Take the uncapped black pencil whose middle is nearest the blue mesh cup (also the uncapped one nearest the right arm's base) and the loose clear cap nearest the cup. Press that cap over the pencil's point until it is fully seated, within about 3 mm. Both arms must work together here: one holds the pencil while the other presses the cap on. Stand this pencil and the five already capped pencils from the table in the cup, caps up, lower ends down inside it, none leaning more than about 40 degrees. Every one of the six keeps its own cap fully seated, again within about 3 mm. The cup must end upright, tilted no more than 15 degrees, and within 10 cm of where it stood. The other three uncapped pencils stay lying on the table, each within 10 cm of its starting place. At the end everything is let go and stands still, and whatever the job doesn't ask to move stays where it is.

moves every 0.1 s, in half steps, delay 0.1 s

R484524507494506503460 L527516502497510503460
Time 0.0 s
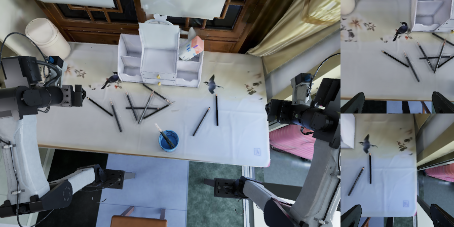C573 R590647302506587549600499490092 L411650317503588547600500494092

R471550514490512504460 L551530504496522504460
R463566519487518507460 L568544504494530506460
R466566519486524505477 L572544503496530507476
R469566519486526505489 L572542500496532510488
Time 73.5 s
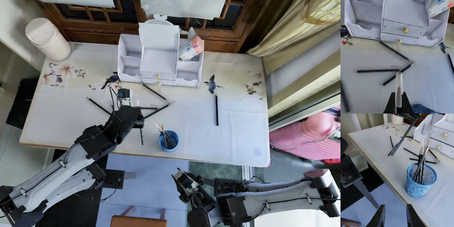C573 R500682251436542565571499571030 L467672311525564573596474489010

L509412461554500495500
L512410463554500495500
L515410466554500498500
L530404477555500500500
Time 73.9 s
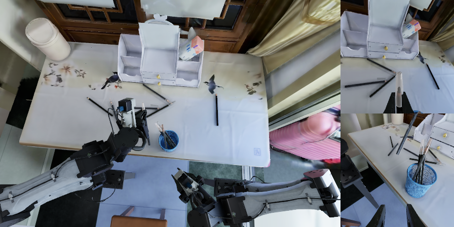C573 R500682251436542565571499571030 L476656303536536586592470474010

L543402484555500503500
L550430485551500509500
L554460484545500515500
L537484487535498519500
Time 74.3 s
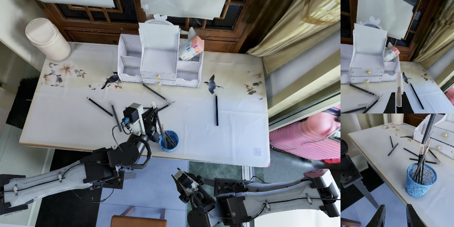C573 R500682251436542565571499571030 L488639300542506591587470462010

L516528485522496523500
L498550483511496520500
L492558483507496516500
L492548486505496509500
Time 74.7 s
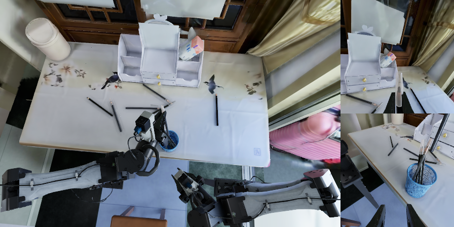C573 R500682251436542565571499571030 L492644298541502591589479460010

L492538486503498506500
L492532489503498506500
L490520490
L492518491
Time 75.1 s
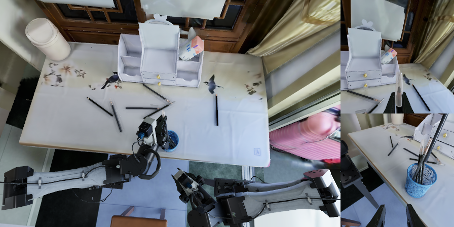C573 R500682251436542565571499571030 L492650297541502591590481460010

L492518491
L493518490
L493520490
L492518491
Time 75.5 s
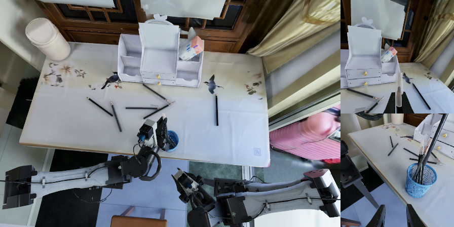C573 R500682251436542565571499571030 L492653296541502591590481460010

L492512494
L490506496
L490502496
L492500494
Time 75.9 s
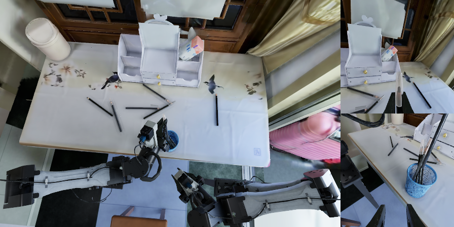C573 R500682251436542565571499571030 L492655296540502591590481461010

L492500494
L492500494
L492498497
L493496498
L494492500
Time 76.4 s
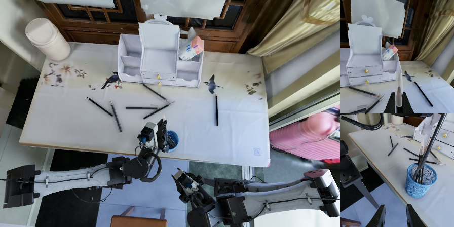C573 R500682251436542565571499571030 L492656295540502592590483461010

L496494499
hold
hold
hold
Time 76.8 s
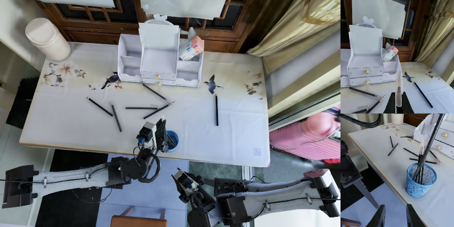C573 R500682251436542565571499571030 L491655295540501592590483461010

hold
L503506497501500499500
L503512494503500497500
L506540489
L509568486500498506500
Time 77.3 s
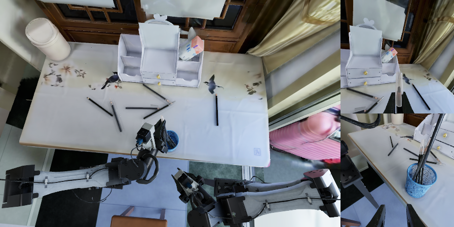C573 R500682251436542565571499571030 L491654294540498591589479460010

L510588482498498510500
L507586482498498510500
L504570487500498508500
L504560490500498508500
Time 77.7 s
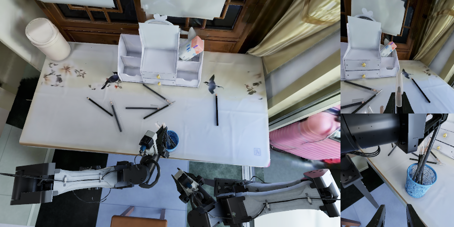C573 R500682251436542565571499571030 L492666291541498591589479460010

L504552490501498507500
L504546490500498506500
L503542494500498508500
L501534496498498507500
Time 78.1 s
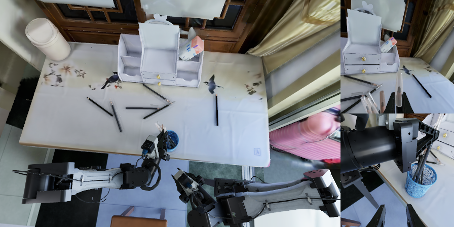C573 R500682251436542565571499571030 L493673289540498591589479460010

L503530497500498506500
L504528496
L504528496
L503528494500500506500
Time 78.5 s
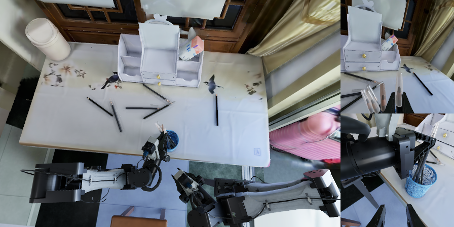C573 R500682251436542565571499571030 L493676288540498592590480461010

L503524497
L503520497500500506500
L503514500500500506500
L503510500
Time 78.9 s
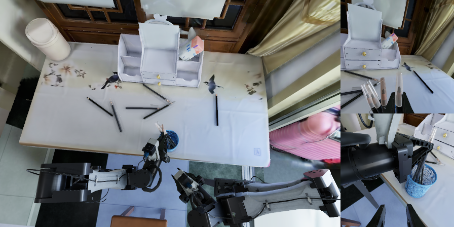C573 R500682251436542565571499571030 L493678288540498592590480461010

L503510500
L503510500
L503510500
L503506500
hold
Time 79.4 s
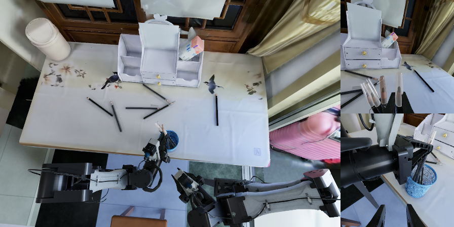C573 R500682251436542565571499571030 L493679288540499592590481461010

hold
hold
L500500500500500500524
L500500500500500500524
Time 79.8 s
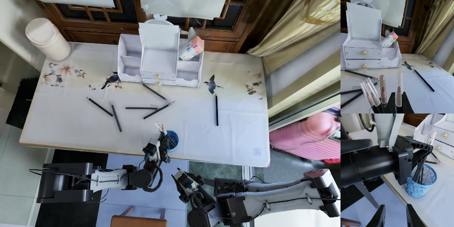C573 R500682251436542565571499571030 L493679288540499592590481461019

L500500500500500500514
hold
hold
hold
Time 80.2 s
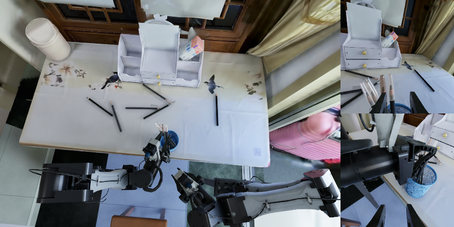C573 R500682251436542565571499571030 L493679288540499592590481461033

L499498496
L496494490
L488486470
L478474454
L474464458498506510500
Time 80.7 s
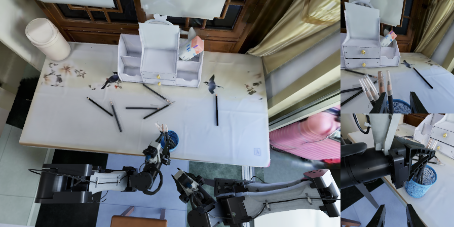C573 R500682251436542565571499571030 L493679283542500591589483458033

L474464473497512520500
L485462495494518517500
L505464509490526513500
L525470515487532515500
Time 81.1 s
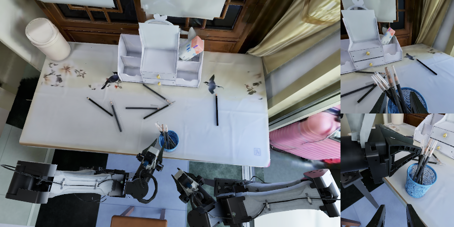C573 R500682251436542565571499571030 L488678280546509589589504454033

L534468518487536515500
L539466515486538517500
L539468512488540522500
L539466512490542524500
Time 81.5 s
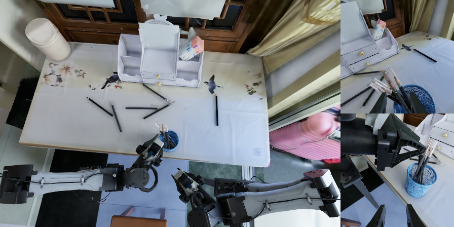C573 R500682251436542565571499571030 L489678284553524581580516442033

L537466512491542525500
L537466512491544525500
L535464511492544527500
L537466509492544527500
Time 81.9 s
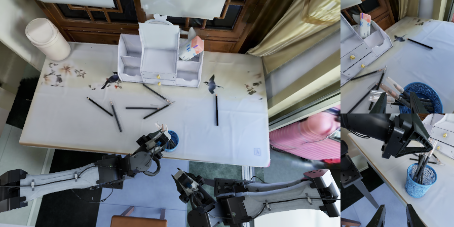C573 R500682251436542565571499571030 L492677289559543568564527428033

L537470509494544528500
L535470511494544528500
L532470513495544530500
L532468516495542530500
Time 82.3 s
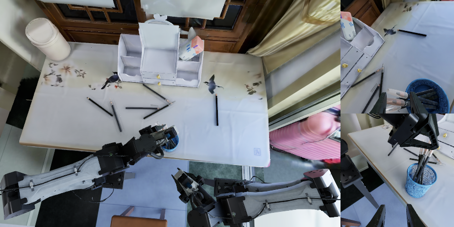C573 R500682251436542565571499571030 L494677292558559556546534418033

L532468516497542528500
L531466518498542527500
L528466520498542527500
L526468522497540528500
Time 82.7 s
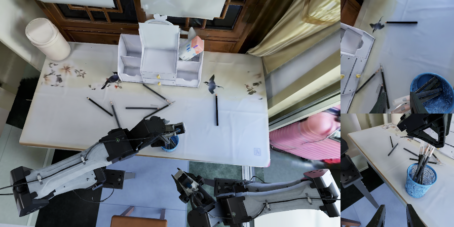C573 R500682251436542565571499571030 L496677295551576541518537409033

L528468523498540527500
L523480533497538525500
L518490544497538525500
L509510558497536525500
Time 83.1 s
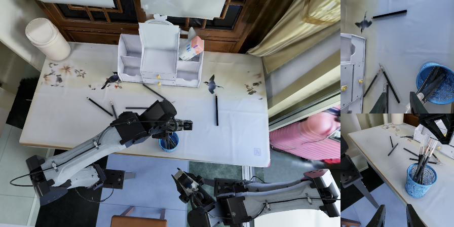C573 R500682251436542565571499571030 L498676299541586530497534406033

L504522565498534524500
L500522558500530517500
L499524559498528516500
L497526561497528517500
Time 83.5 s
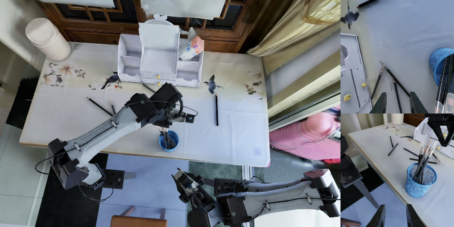C573 R500682251436542565571499571030 L497684309528594521476528407033

L499526562498526516500
L496534565498526518500
L494534569498526518500
L494530569498524518500
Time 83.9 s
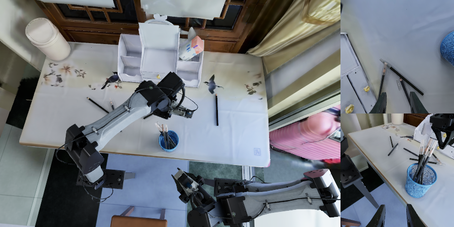C573 R500682251436542565571499571030 L496691317519597515463521410033

L489534572501524521500
L487536576502526523500
L487534573501524521500
L486542563501518518500
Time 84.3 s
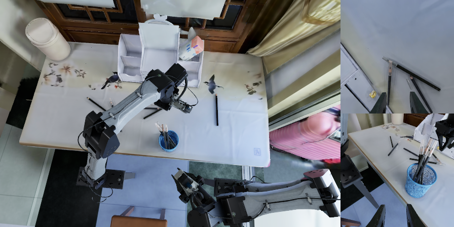C573 R500682251436542565571499571030 L494699329506599510448512415033

L488542551504514513500
L489538541503510509500
L492530535501508507500
L495524535503506503500
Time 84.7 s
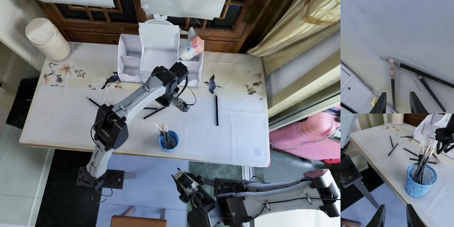C573 R500682251436542565571499571030 L492707333499600509441506419033

L494520531503504503500
L495512527
L497510523
L498510521
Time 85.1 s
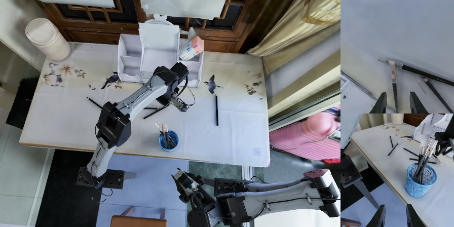C573 R500682251436542565571499571030 L492711335496600509439505421033

L498512518
L496518513
L491524508
L489522505
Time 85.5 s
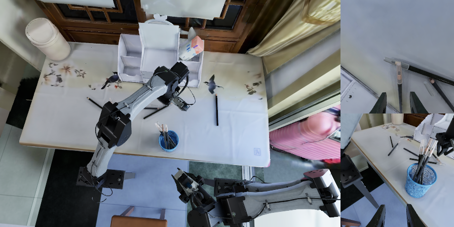C573 R500682251436542565571499571030 L493712337498599511438508422033

L487518504
L489512505
L489512505
L490510507
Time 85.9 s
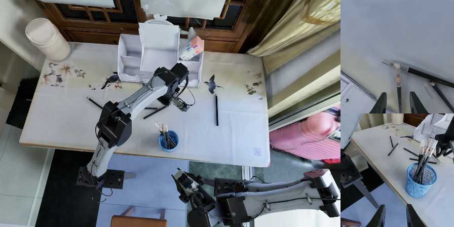C573 R500682251436542565571499571030 L493712336498599511438507422033

L490510507
L491510505
L494508503
L497504500
L501502499
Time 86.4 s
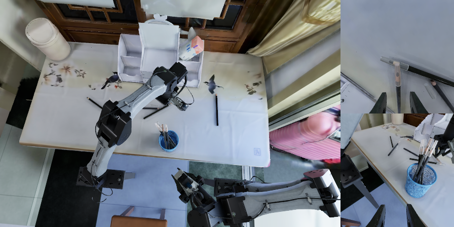C573 R500682251436542565571499571030 L491714337497599510440507421033

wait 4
L501510499
L501520499
L500524497
L499516496
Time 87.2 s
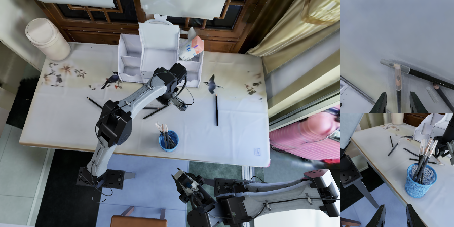C573 R500682251436542565571499571030 L492716337498599511440507421033

L500514497
L501514499
L503516500
L501514499
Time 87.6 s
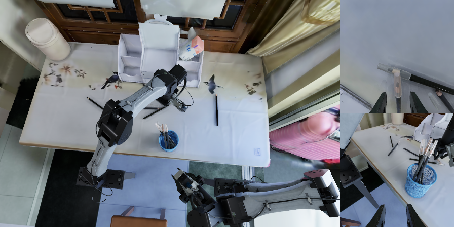C573 R500682251436542565571499571030 L492719338498599511440507421033

L501512499
L503510500
L503506500
L501504499
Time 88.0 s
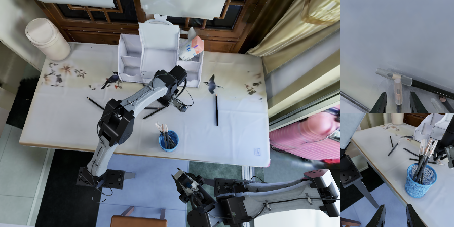C573 R500682251436542565571499571030 L492720338497599510440507421033

hold
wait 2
L501500499500500500494
L501500499500498500494
L501500499500498500488
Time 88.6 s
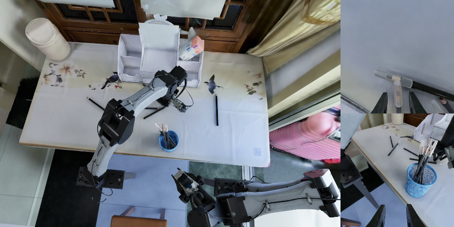C573 R500682251436542565571499571030 L492721338497599510440506421028

L501500499500500500488
L501500499500500500488
L501500499500500500490
L501500499500500500492
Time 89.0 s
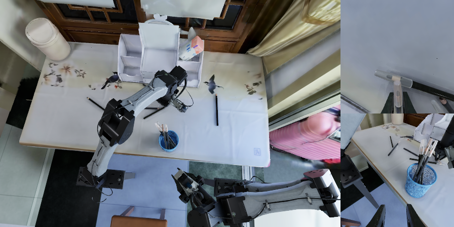C573 R500682251436542565571499571030 L492721338497599510440506421010

L501500499500500500494
L500500500500500500495
L500500500500500500495
L500488500500500500504
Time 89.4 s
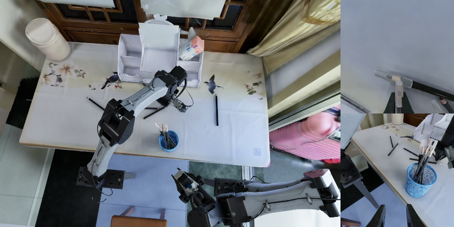C573 R500682251436542565571499571030 L492721338497599510440506421010

L501476499
L507430493500496492500
L514384489502492484500
L531366481506486466500
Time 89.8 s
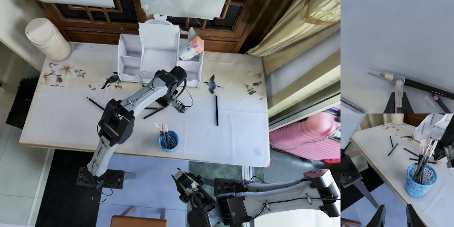C573 R500682251436542565571499571030 L490719336495600506440502420010

L543358470511480451500
L543360453510478444500
L542374437504478443500
L542392429500478445500
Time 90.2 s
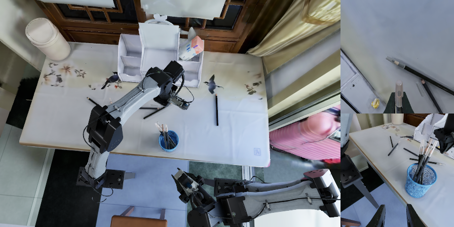C573 R500682251436542565571499571030 L494703332514598511450517415010

L544400424497478445500
L541398424495478446500
L540394426494478445500
L537392426495476443500
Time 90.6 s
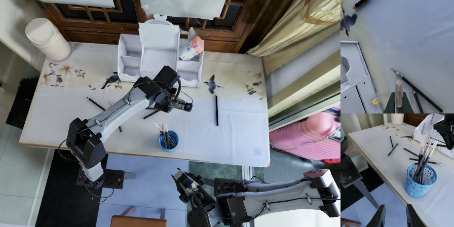C573 R500682251436542565571499571030 L501690322540590516468530410010

L535394424494476445500
L534396423493478446500
L533398424493478446500
L528402426491476447500
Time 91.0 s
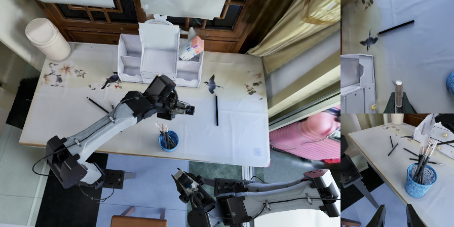C573 R500682251436542565571499571030 L508677312561576523488537408010

L524404427491476447500
L523404428493476449500
L518406432493474449500
L510410435492472452500
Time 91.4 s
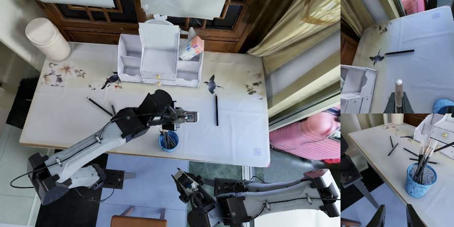C573 R500682251436542565571499571030 L514665301577557528506537407010

L500416436492470452500
L483426433494470453500
L470436437494470456500
L464448454495472466500
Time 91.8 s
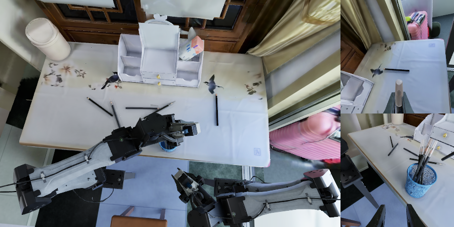C573 R500682251436542565571499571030 L516656289586540533521532408010

L465464467496472470500
L467476474498474472500
L465484475498478474500
L466482482498480477500
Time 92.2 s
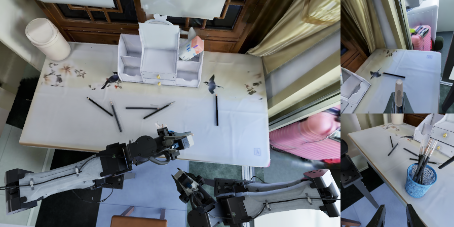C573 R500682251436542565571499571030 L513654280587527540534526410010

L469478488500482480500
L476476495502486484500
L479482501500488489500
L483488505502490490500
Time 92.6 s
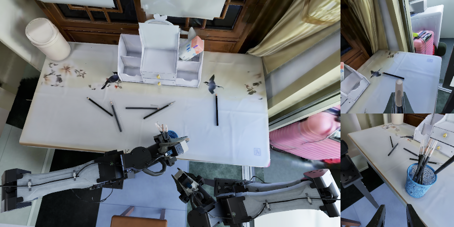C573 R500682251436542565571499571030 L511654278587522545540523411010

L482492504500492492500
L483494502502494493500
L484490501503496492500
L486482503503496492500
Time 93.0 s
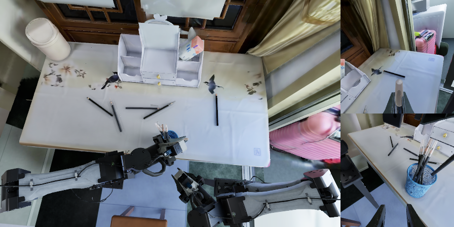C573 R500682251436542565571499571030 L510657278586522546541523412010

L487478501503496492500
L487474501503496492500
L487476501502496493500
L487476501502496493500
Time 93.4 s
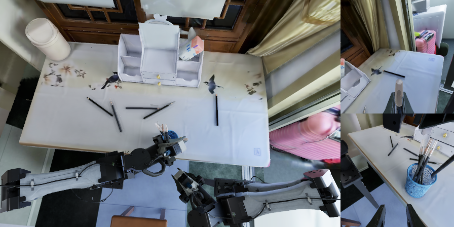C573 R500682251436542565571499571030 L510657278586521546542523412010

L490480501502496493500
L496488501
L499496501
hold
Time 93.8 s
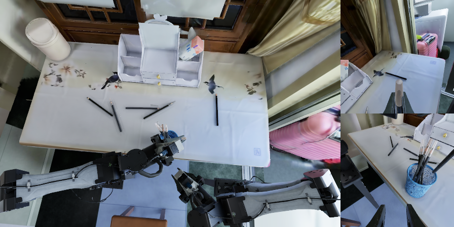C573 R500682251436542565571499571030 L509654279586518548544522413010

hold
hold
L497506503499502499500
L494514508497502497500
L491540511
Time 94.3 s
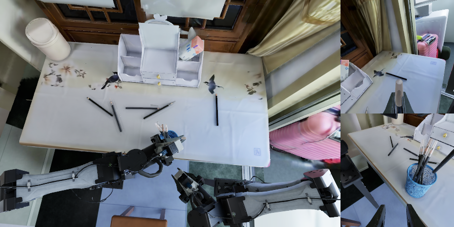C573 R500682251436542565571499571030 L509655279586518548544522413010

L493562513
L493582515
L497588517
L501586516497504506500
